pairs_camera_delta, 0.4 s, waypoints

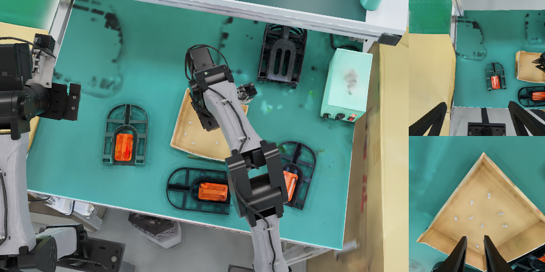R 14 -47 1279, 0 25 97, 42 88 -22, 27. L -296 -84 1020, 7 -19 98, 99 15 -5, 92. Camera 1262, 0 -30 -96

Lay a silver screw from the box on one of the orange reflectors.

R: position x=+1 y=+14 z=+6 rotation rx=-3.2 ry=+0.6 rz=+0.4 grip=-1
